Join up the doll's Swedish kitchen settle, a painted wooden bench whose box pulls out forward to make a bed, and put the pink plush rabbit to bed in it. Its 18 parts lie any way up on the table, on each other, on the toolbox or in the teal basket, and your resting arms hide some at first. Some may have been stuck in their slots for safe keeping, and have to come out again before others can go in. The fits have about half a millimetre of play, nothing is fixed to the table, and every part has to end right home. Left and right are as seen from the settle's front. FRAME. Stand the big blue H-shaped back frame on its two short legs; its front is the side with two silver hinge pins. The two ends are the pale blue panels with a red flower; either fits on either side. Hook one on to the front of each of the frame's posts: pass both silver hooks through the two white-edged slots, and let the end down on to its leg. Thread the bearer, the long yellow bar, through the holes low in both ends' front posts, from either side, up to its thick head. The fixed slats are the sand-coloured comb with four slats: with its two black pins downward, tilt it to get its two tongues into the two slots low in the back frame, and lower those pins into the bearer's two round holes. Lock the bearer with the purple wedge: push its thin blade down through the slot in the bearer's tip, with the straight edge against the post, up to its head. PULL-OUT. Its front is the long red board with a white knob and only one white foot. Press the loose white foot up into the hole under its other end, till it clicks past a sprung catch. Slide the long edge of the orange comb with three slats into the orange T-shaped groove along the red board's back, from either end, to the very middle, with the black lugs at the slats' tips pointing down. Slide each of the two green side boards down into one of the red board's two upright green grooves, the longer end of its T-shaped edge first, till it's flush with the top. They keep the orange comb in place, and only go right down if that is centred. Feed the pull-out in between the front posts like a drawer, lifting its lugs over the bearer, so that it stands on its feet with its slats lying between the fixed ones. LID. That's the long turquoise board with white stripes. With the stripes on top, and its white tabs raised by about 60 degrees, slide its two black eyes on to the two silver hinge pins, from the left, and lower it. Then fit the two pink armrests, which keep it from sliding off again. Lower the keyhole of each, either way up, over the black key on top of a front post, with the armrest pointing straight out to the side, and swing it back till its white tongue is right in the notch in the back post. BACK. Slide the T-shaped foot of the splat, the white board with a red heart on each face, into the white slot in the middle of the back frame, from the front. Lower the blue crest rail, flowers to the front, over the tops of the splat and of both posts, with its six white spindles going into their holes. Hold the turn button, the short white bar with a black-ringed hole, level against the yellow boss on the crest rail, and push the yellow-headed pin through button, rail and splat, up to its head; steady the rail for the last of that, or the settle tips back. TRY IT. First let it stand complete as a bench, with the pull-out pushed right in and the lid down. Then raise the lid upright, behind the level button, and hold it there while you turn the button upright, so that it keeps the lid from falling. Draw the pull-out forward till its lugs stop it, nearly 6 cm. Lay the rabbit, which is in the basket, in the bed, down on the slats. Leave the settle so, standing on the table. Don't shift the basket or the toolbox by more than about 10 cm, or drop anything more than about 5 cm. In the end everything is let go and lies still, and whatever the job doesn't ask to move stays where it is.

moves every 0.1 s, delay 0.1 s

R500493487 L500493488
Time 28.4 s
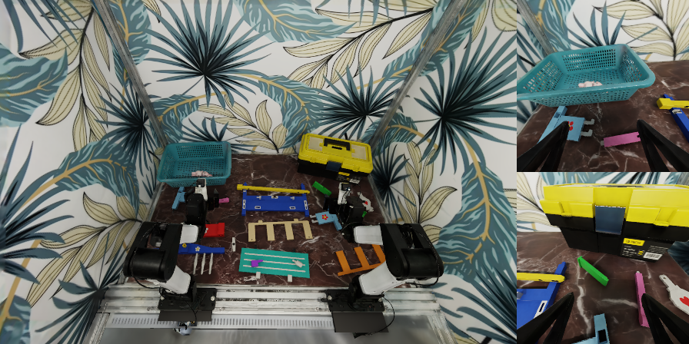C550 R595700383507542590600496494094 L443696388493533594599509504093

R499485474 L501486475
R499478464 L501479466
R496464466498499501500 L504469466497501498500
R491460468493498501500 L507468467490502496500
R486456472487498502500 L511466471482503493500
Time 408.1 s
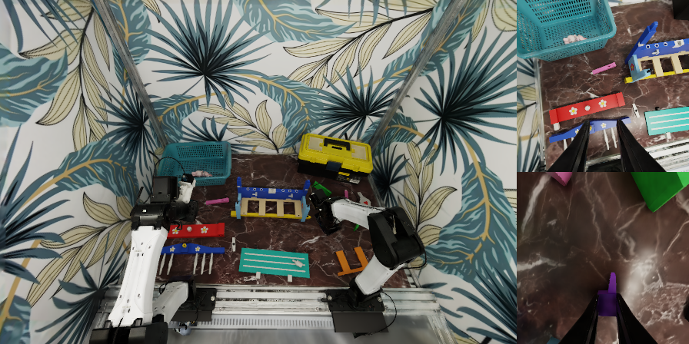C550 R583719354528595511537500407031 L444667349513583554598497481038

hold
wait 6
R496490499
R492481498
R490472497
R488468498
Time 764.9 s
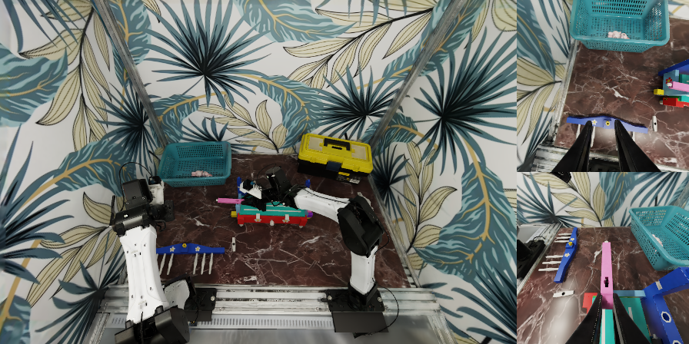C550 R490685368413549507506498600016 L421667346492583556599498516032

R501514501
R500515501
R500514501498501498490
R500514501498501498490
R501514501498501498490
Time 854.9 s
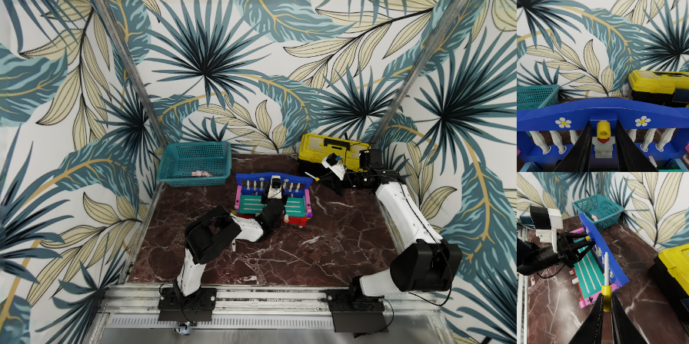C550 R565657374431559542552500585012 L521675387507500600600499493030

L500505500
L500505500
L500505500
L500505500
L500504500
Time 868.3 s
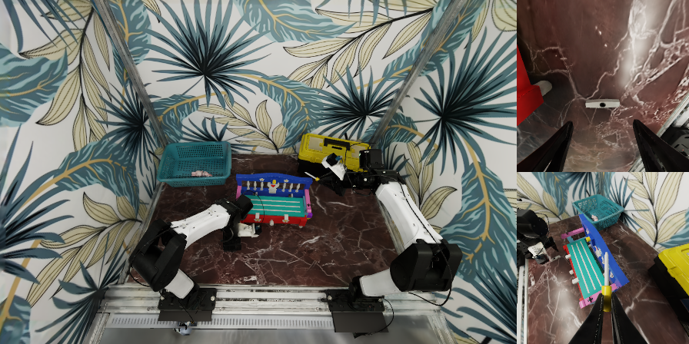C550 R565657374431559542552500585012 L477712335499600498512498401082

L503516504
L505513506
L505511507503501499500
L504512506
L503512505
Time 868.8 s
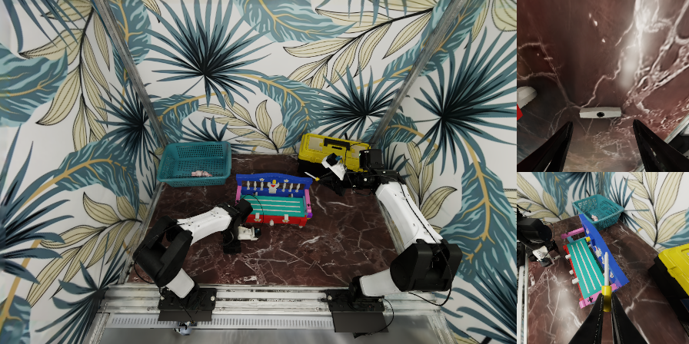C550 R565657374431559542552500585012 L477718334499600497512497401082

L503511505
L503508504
L503508504
L503509504
L503508504
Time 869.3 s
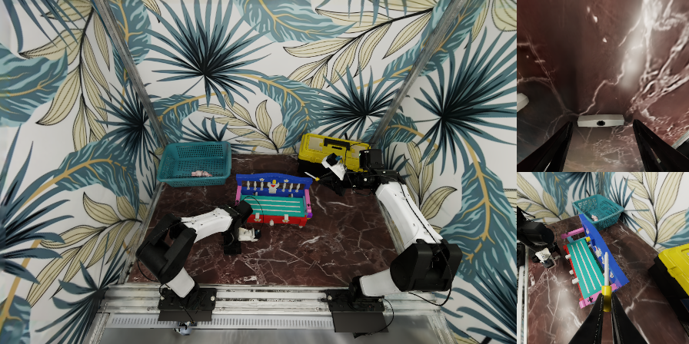C550 R565657374431559542552500585012 L477721334499600497512497401082

L502505504
L503503504
L502502503
L502502503
L502502503
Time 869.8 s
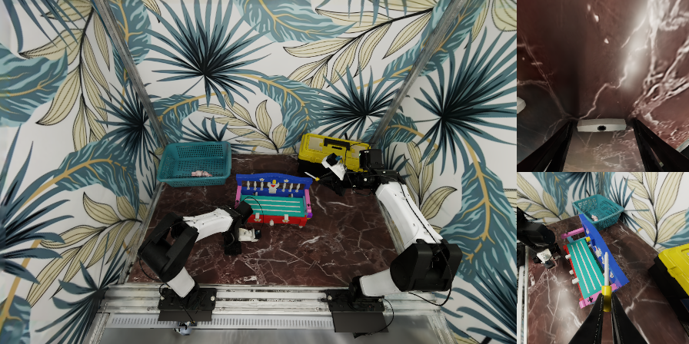C550 R565657374431559542552500585012 L477722334499600497512497401082

L501502502
L501501502
hold
L499500501501500501460
L499500501501500501460
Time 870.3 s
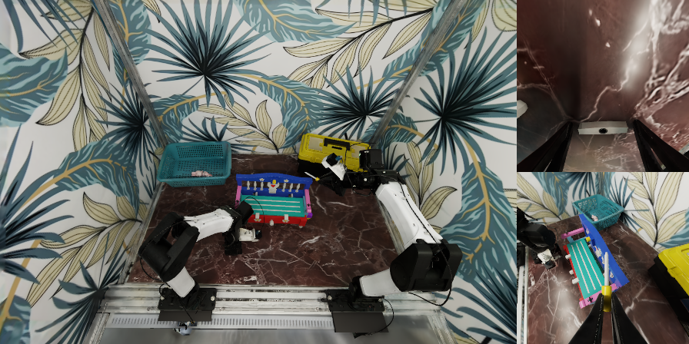C550 R565657374431559542552500585012 L478723335499600498511498401073

L499500500501500501460
L499500500500500500460
L499500500500499500460
L500500500500499500460
hold
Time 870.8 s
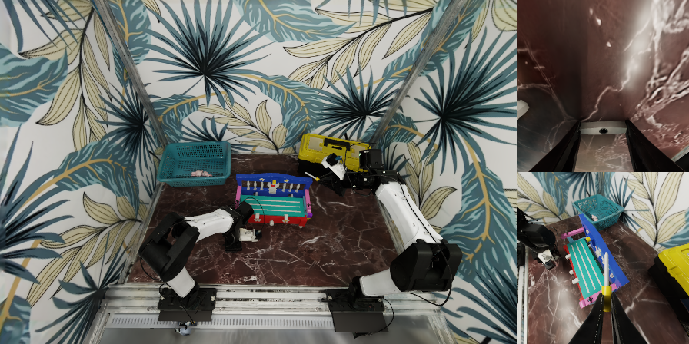C550 R565657374431559542552500585012 L478723335499600499511499401059

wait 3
R490502490495496502490 L500491500
R480504479489491505490 L499483500
R472505470484488508490 L500474500
R468505465481486510490 L501466502
R468504462480486510490 L507458505501498491490
R467503461479485510490 L510454504500496484490
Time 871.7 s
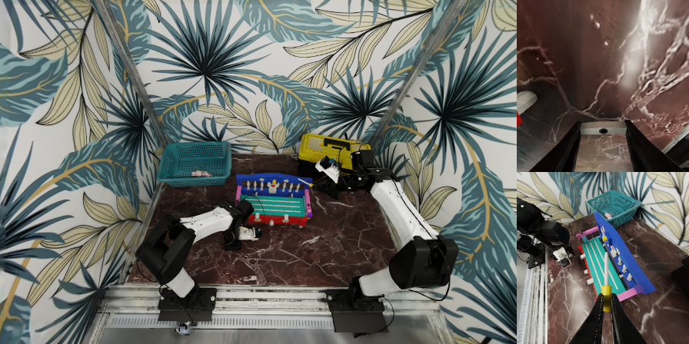C550 R557660367425560526543515589012 L478718335499600498511498401059

R467502461479486510490 L515452503498495477490
R467502461478486510490 L518452502497495473490
R468501460477487510490 L522454501497498471490
R468501460476488509490 L524455500498499470490
R468500460475489509490 L526455501499501469490
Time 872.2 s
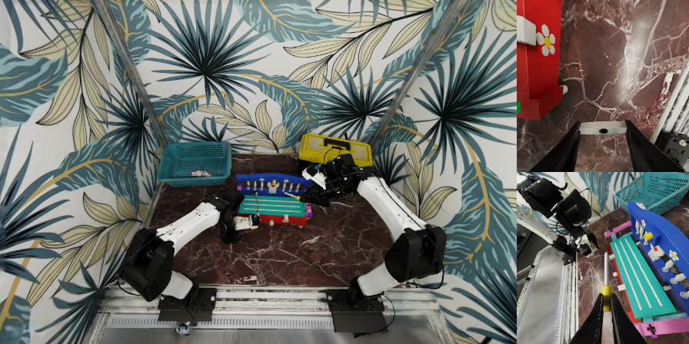C550 R544662356417556498524539589012 L481703337523597498519494402059

R468499460475489508490 L527454503500502468490
R469500460473490507490 L528453504501503467490
R469502460472491506490 L528453504502503467490
R480500471478495505490 L529452504503504466490
R491500482483498503490 L529450506505505466490
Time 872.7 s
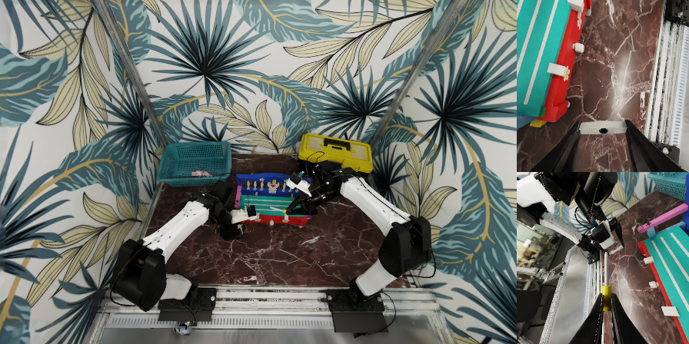C550 R530664343415546473507560580012 L487693338552585496518484403059

R499499491488501502490 L529449507506506466490
R500500494491501501490 L528449507507507465490
R501500494492501501490 L527448507509508465490
R501501495493501501490 L526447507509509465490
R501501495494500501490 L525449505510511466490
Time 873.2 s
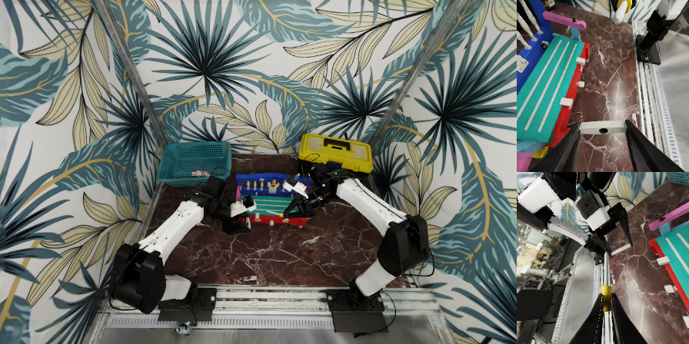C550 R528663341415542469505566575012 L496681340578563495509481402059

R501501496495500500490 L523453503509511468490
R501500498 L517463502508509475490
L515469501507509477490
L514472501506509479490
L513474501505509480490
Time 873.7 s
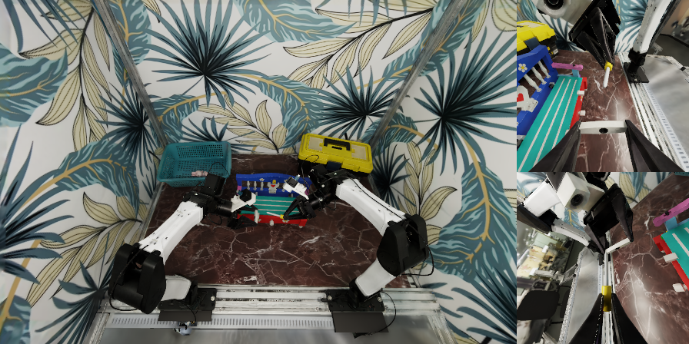C550 R528663339415540466505570571012 L502671341592539491495488401059

L511477501505508483490
L510478500505508484490
L509480500505509484490
L509481500505509484490
L509481499506509484490
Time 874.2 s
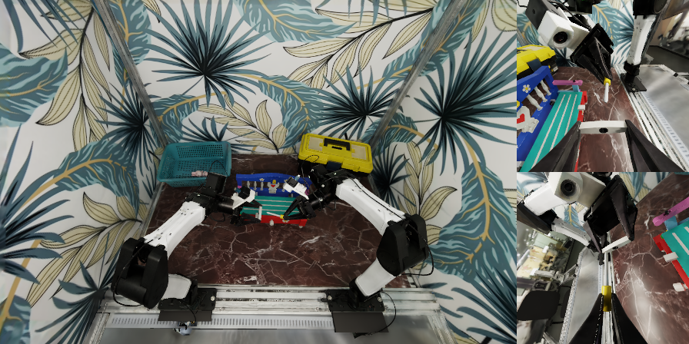C550 R529664339415540466505571571012 L506667343596525487488492401059

L508481498506509486490
L507482497506508489490
L504484497505506492490
L503486496504505494490
L502488496503504495490
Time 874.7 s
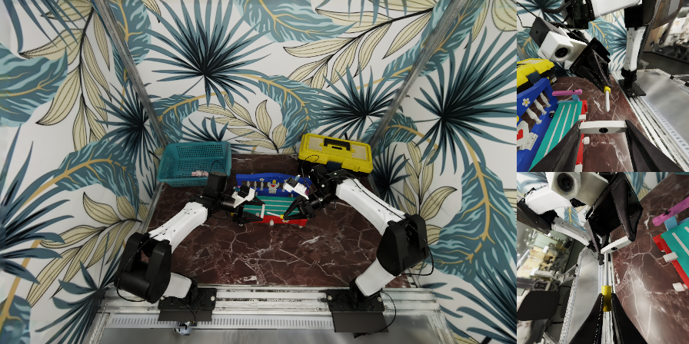C550 R529664339415540466505571571012 L508665344597517483483496402059

L501490496502504495490
L501490496502504496490
L501492496502503497490
L501494497501502498490
L500496498
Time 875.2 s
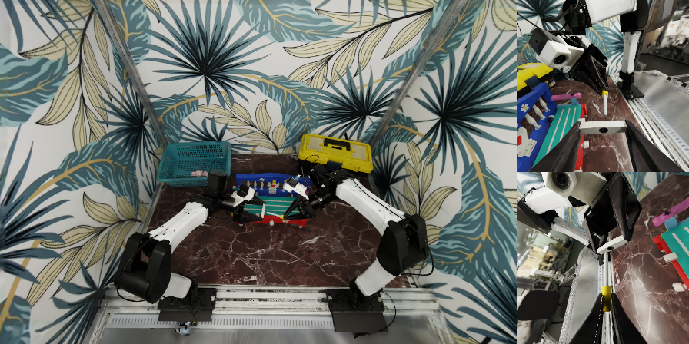C550 R529664339415540466505570571012 L508663343597514480480498402059

L500497500
L500498500
L500498501
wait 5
L501498500501500501490
L503498499501500502490
L504497498501500504490
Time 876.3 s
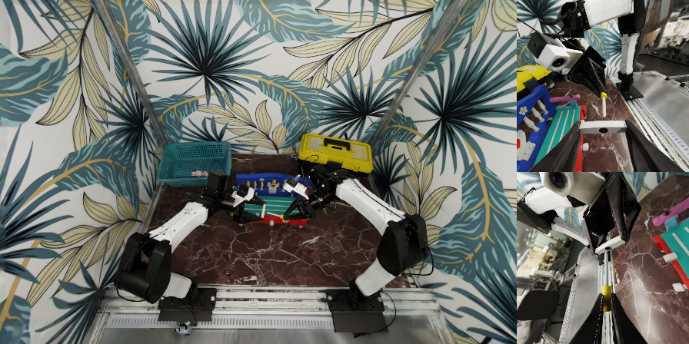C550 R529663339415540466505570571012 L508662343597513479479498402059

L504499498501499505490
L502502499501499504490
L500504500500498503490
L500505501500498503490
L500504501
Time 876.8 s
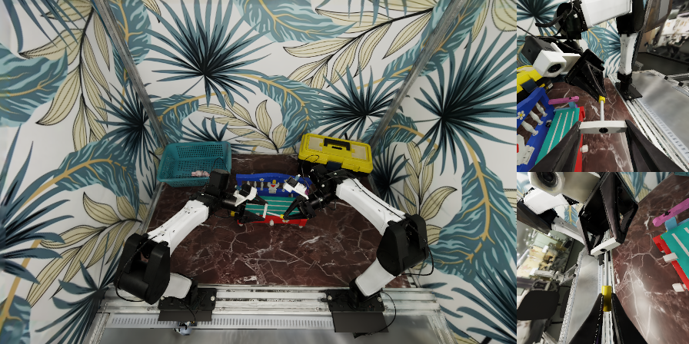C550 R529663340415540466505570571012 L510661342596515478478498402059

L500504501
L500502501
hold
hold
hold
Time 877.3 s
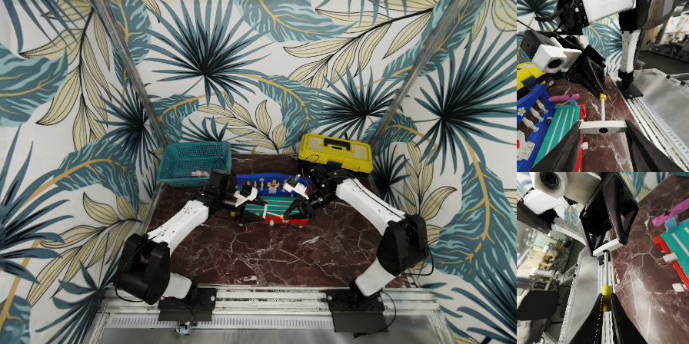C550 R529663340415540466505570571012 L510662342596517480480498402059

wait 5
L501500500
L502500499
L503501499
L504501500
L504502500
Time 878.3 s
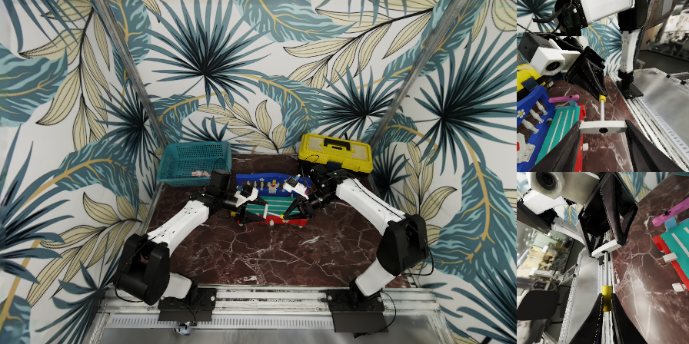C550 R529663340415540466505570571012 L510661342596517479479499402059

L504503500
L506504498
L509504497
L508504496
L509503495
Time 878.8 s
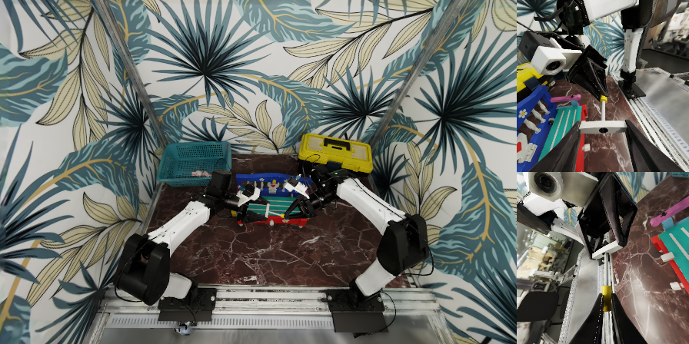C550 R529663340414540467506570571012 L512662342596519481481499402059

L509503495
L508503495
L508503495
L509503495
L509503495
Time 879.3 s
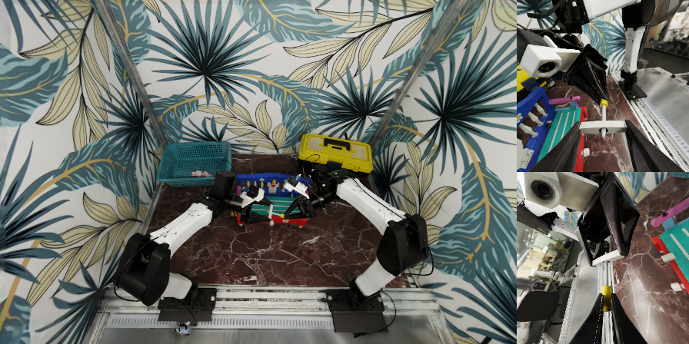C550 R529663340414540467505570571012 L515662342596519481481499402059

L509504495
L509504496
L509504496499502498490
L510504496499502498490
L510504496499503498490
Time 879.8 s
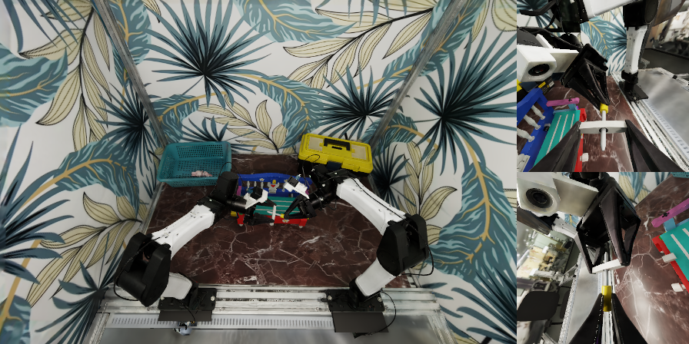C550 R529663340414540467505570571012 L518663341596519482482499402059

L510504496499503498490
L507504496499503498490
L505504497499502498490
L503503497500502498490
R500502500 L503503497500503498490
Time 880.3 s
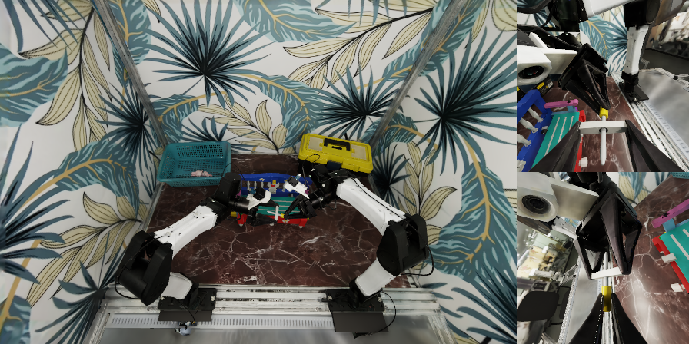C550 R529663340414540467505570571012 L520663341596519482482499402059

L502503497499503498490
L502503497499503498490
L502503496499503499490
L501502496
L500501496
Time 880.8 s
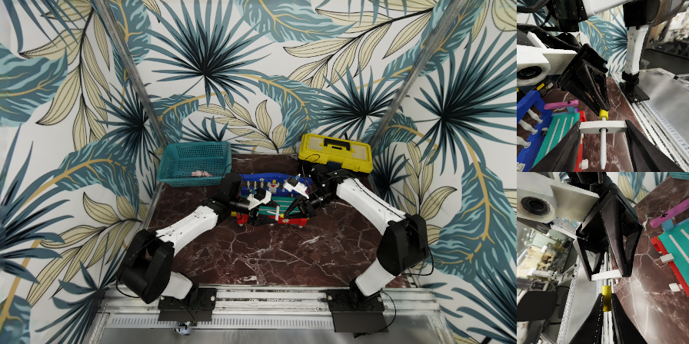C550 R529663340415540467505569572012 L520663341597518481481500402059

L500501497
L500501497
L499501497
L499501498
L499501498
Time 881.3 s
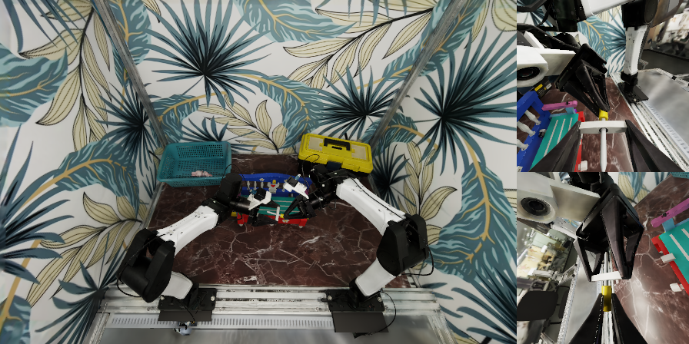C550 R529663340415540467505569572012 L521664340596518480480499402059

L499501498
L499501498
hold
hold
hold
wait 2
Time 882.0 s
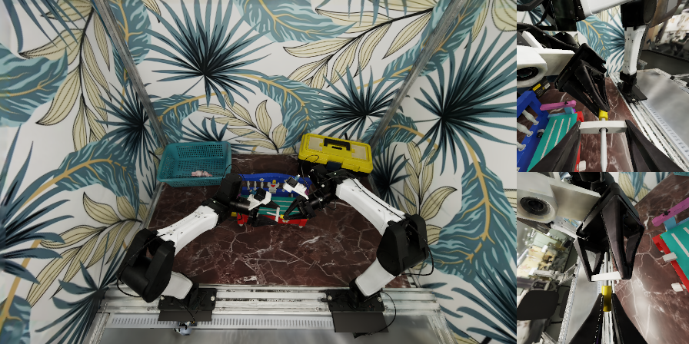C550 R529664340415540466505570571012 L520664340596518479479499402059

L499500502
L499501503500499500490
L499501503
L499501503
L499501503
L499501503
L499501503
L499501503
L500501502
L500501502
hold
L500501502
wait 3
L500501501500499500508
